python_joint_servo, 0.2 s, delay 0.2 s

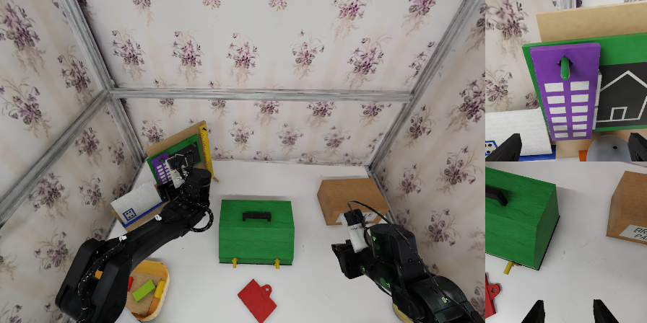R joints 17 46 55 -55 0 0, 226 -233 245, 67 22 -70, 32 -95 0, 37. L joints -22 95 63 7 -63 -19, 447 283 246, 72 67 -19, 67 -74 -5, 89. Camera -55 17 851, 69 4 -72, 5 -100 -1
right.servo_j([0.298, 0.799, 0.964, -0.957, 0.003, -0.007])
right.gripper.move(0.037)
left.servo_j([-0.383, 1.658, 1.097, 0.130, -1.104, -0.338])
left.gripper.move(0.089)

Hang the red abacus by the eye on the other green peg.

right.gripper.move(0.038)
left.servo_j([-0.540, 1.440, 1.038, -0.289, -0.906, -0.123])
left.gripper.move(0.090)
